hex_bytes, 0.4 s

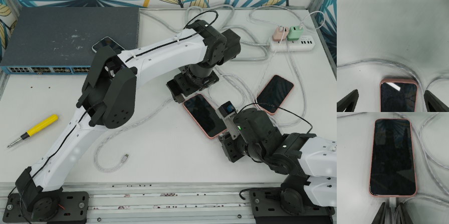R 159 696 327, -34 77 54, 84 -1 54, 19. L 57 657 462, -15 97 19, 83 2 56, 93. Camera 714, 0 86 51, 100 1 0

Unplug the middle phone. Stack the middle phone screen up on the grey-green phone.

800800800800800800CB275284E8267F37AF816004
